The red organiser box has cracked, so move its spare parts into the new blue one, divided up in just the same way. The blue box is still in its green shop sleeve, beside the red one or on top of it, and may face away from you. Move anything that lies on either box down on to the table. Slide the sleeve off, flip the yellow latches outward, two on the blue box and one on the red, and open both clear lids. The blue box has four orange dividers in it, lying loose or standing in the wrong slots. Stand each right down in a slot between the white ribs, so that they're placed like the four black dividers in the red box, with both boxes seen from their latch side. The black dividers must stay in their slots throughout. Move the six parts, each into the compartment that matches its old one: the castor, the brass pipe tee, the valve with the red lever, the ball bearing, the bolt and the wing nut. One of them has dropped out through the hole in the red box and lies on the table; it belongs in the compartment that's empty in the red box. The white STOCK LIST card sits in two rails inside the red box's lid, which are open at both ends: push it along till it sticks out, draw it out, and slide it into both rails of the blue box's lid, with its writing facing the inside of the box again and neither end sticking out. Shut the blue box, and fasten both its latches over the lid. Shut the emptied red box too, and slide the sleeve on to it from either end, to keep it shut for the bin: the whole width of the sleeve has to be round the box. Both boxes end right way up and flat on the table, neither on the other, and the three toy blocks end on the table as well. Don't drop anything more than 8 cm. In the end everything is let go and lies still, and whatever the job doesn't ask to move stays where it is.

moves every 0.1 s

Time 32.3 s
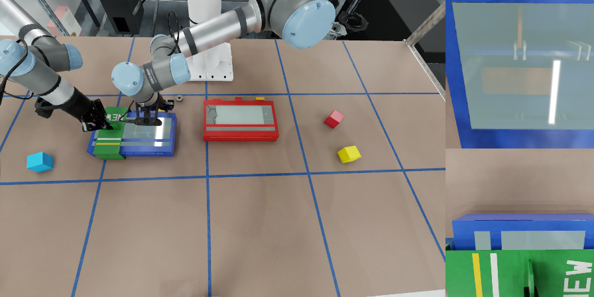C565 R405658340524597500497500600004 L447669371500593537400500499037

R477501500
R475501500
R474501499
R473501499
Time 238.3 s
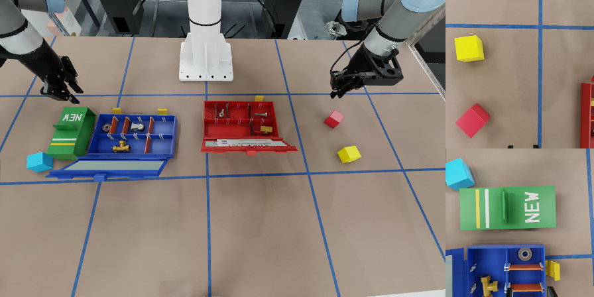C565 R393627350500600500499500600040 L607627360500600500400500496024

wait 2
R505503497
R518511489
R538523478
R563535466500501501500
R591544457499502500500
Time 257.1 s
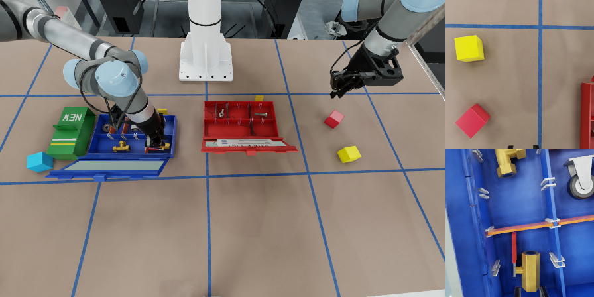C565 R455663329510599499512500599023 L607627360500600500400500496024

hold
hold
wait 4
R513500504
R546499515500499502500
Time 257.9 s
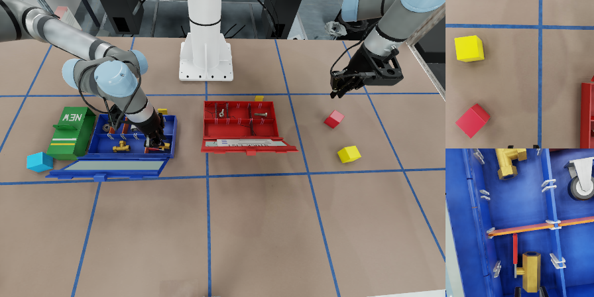C565 R455662329510599499512500599023 L607627360500600500400500496024

R591496533501499503500
R633489555501498505500
R616489549501499504500
R629480563501498504500
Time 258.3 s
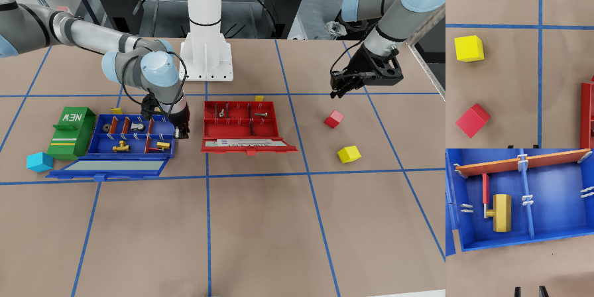C565 R480661338507600500511499599023 L607627360500600500400500496024

R593483549500499503500
R595477555500499503500
R580478549
R559483538
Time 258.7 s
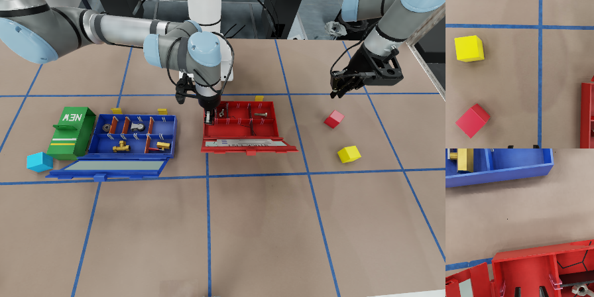C565 R502656351505600500510500600023 L607627360500600500400500496024

R539488526
R522493515
R511497508
R506499504
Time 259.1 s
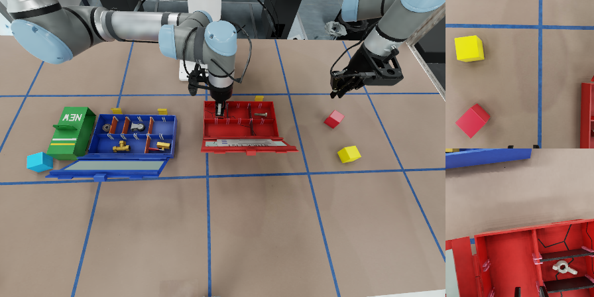C565 R510654355504600500510500600023 L607627360500600500400500496024

R503500502
hold
hold
hold
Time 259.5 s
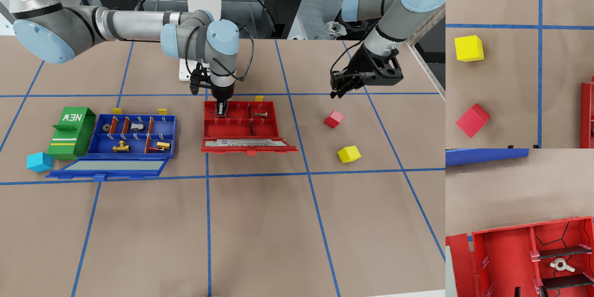C565 R510654356504600500510500600023 L607627360500600500400500496024

R498500499
hold
hold
hold
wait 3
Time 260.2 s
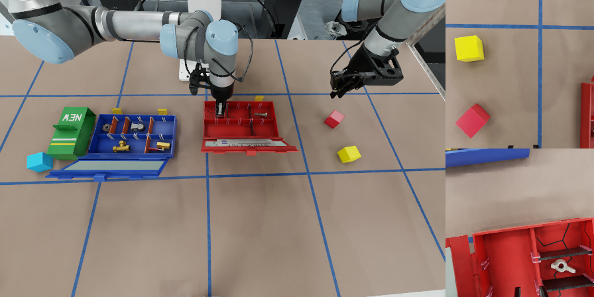C565 R510654356504600500510500600023 L607627360500600500400500496024

hold
R505502500
R518506502500499501500
R537512504
R560518509
R580522515500498502500
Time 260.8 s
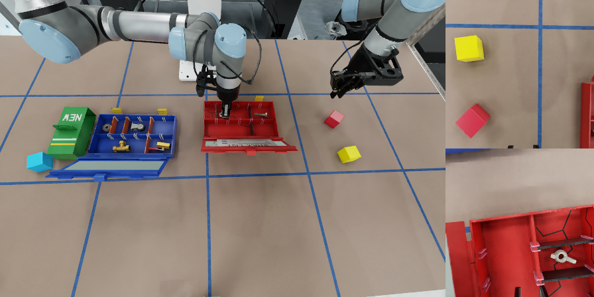C565 R517656356503600500509500600023 L607627360500600500400500496024

R594524521
R603522527500498502500
R604518533500498502500
R599513536500498502500
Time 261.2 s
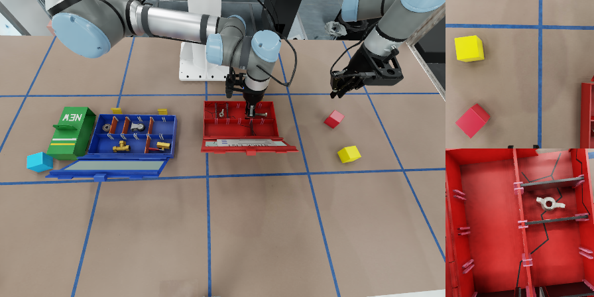C565 R540662362502600500508500600023 L607627360500600500400500496024

R589507537
R574503534500498502500
R555500528
R536499520
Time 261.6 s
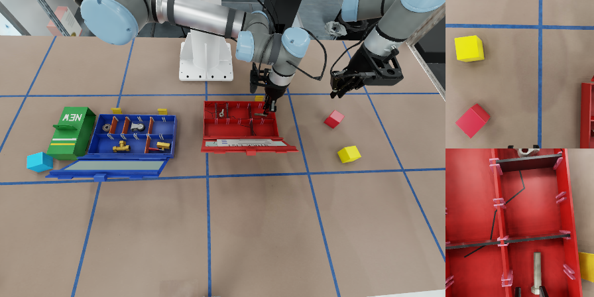C565 R558663369500600500506500600023 L607627360500600500400500496024

R522499513
R512499508
R507499505
R504499503
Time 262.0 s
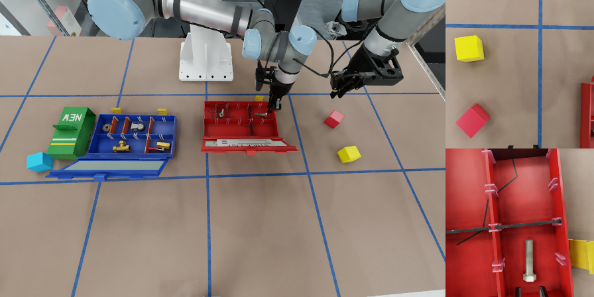C565 R562663371500600500506500600023 L607627360500600500400500496024

R503499502
R502499502
R502499501
hold
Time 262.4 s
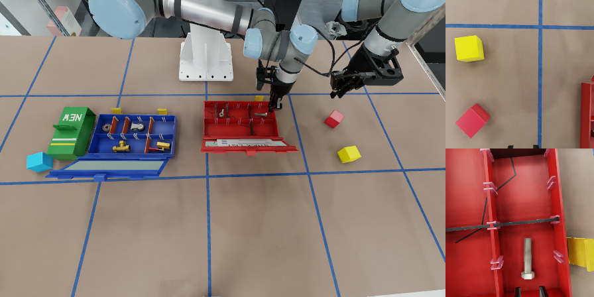C565 R562663372500600500506500600023 L607627360500600500400500496024

hold
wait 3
R494503500
R488505500
R483508501500501500500
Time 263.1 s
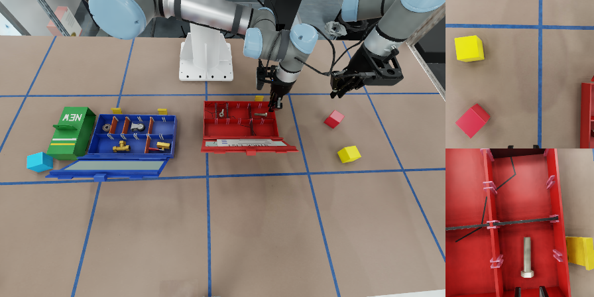C565 R562663372500600500506500600023 L607627360500600500400500496024

R477511501
R480510501
R485513501
R490517500
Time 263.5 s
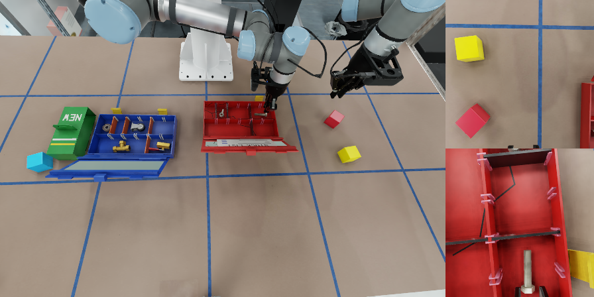C565 R558665372500600500506500600023 L607627360500600500400500496024

R494521500
R496524500
R496527500
R497526500
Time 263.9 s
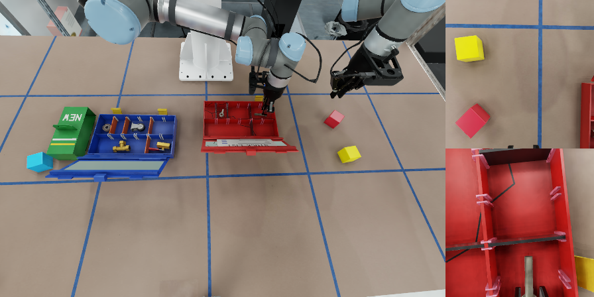C565 R557670372500600500506500600023 L607627360500600500400500496024

R498522500
R499516500
R500512501
R500509501
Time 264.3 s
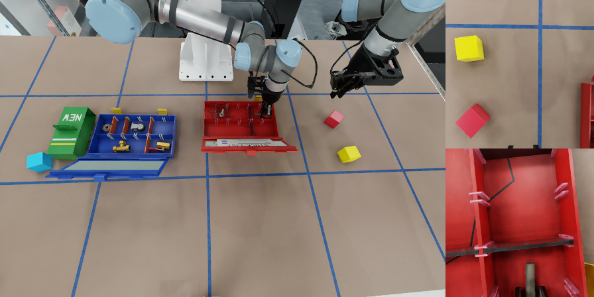C565 R556675372500600500506500600023 L607627360500600500400500496024

R500507501
R500504500
R500502500500501500477
R500500500500501500477
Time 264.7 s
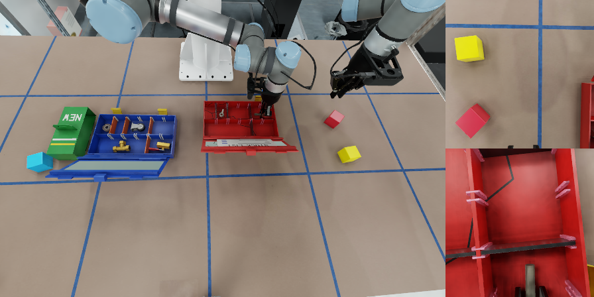C565 R556676372500600500507500600023 L607627360500600500400500496024

R500499500500501500477
hold
R500495500500500500490
R500490500500500500491
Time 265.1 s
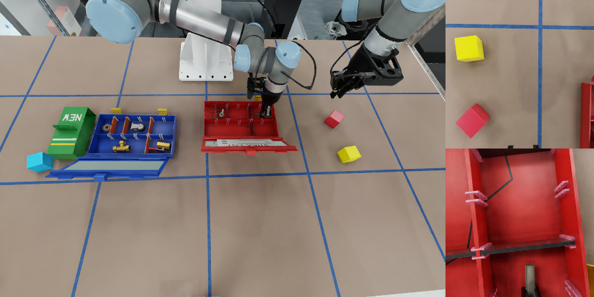C565 R557676372500600500507500600010 L607627360500600500400500496024

R500485500500500500491
R499481500500500500491
R498479499
R497478499
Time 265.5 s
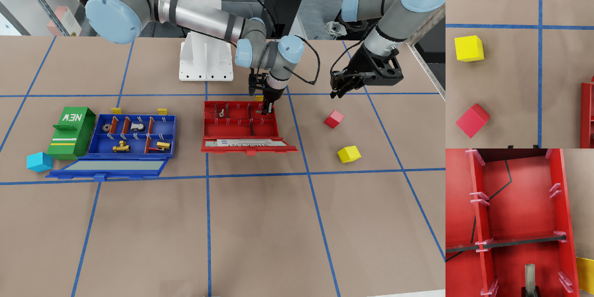C565 R557671372500600500507500600010 L607627360500600500400500496024

R497480498
R497480499
R497479498
R497478498
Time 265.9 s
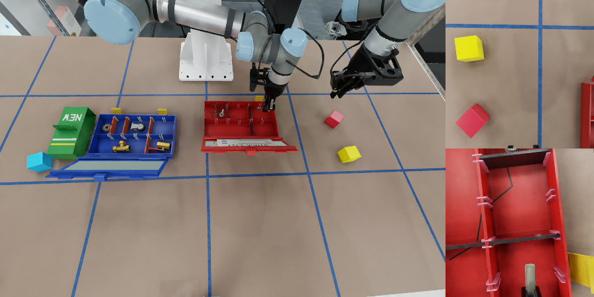C565 R557666372500600500507500600010 L607627360500600500400500496024

R497478498
R497480499
R497480499
R497479499
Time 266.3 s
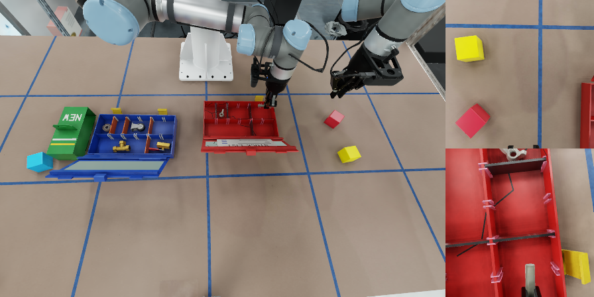C565 R557660372500600500507500600010 L607627360500600500400500496024

R497478499
R498477498
R498479498
R498485498
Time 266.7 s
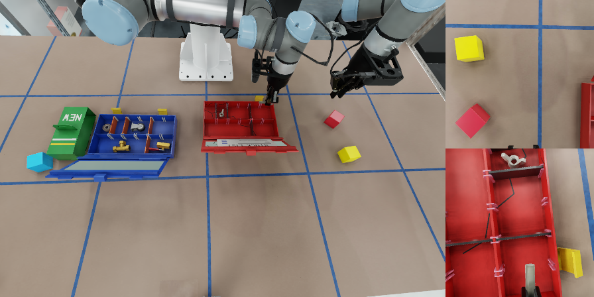C565 R557655372500600500507500600010 L607627360500600500400500496024

R498490498
R499494499
R499497499
R499498499
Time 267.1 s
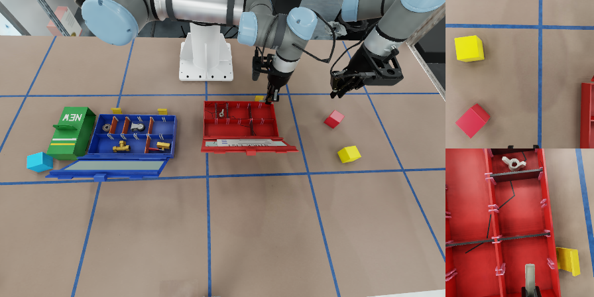C565 R557653372500600500507500600010 L607627360500600500400500496024

hold
hold
hold
hold
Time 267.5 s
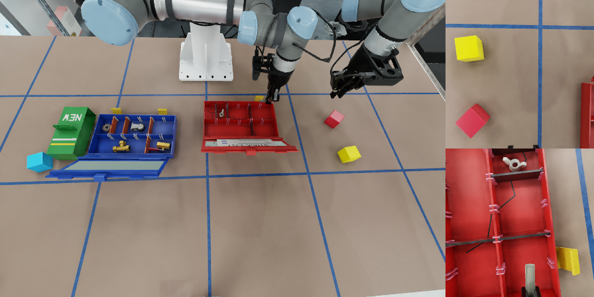C565 R557653372500600500507500600010 L607627360500600500400500496024

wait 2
R494504498
R481509491
R460516481
R434523470
R407528461
